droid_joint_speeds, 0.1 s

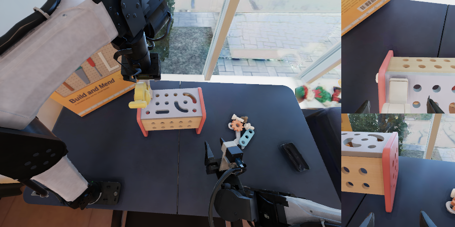R joints 84 69 8 26 70 33, 178 -120 118, 96 19 -20, 20 -98 0, 49. L joints -32 114 121 -88 -10 -36, 357 124 230, 25 6 -97, 10 -99 -4, 61. Camera 72 17 559, 44 4 -90, 5 -100 -2

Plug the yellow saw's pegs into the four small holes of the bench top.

[0.00, 0.00, 0.00, 0.00, 0.00, 0.00, 0.46, -0.03, -0.08, -0.01, 0.00, -0.04, -0.03, 0.33]
